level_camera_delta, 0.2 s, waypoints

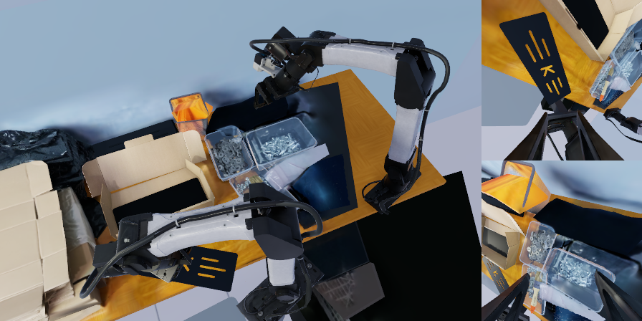R 79 831 795, -45 89 8, 69 29 66, 91. L -137 840 323, 17 91 38, 46 -42 79, 39. Camera 999, 0 82 57, 100 0 0

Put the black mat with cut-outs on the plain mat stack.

R510479514503486507501 L508513494512497493501
